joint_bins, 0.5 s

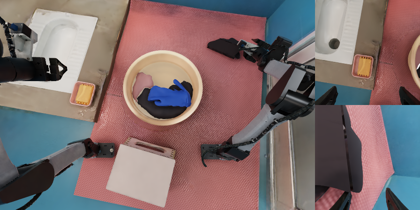R joints -25 129 82 13 -23 -82, 559 -494 70, 85 4 -52, 50 -36 79, 54. L joints 13 77 97 -82 7 12, 279 357 325, 49 0 -87, 0 -100 -1, 93. Camera 57 -7 746, 23 1 -97, 1 -100 -1

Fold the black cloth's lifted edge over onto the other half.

128 129 129 128 128 128 148 128 128 128 128 128 128 255
